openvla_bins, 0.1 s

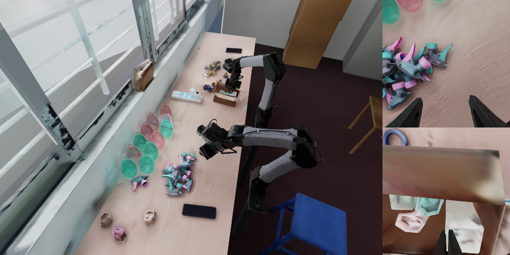R 282 -250 1410, -3 58 81, 94 30 -19, 4. L 72 109 990, -38 26 89, 74 -49 46, 62. Camera 949, 0 -69 -73

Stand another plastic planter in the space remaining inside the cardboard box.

129 131 130 127 128 128 0 128 128 128 128 128 128 174
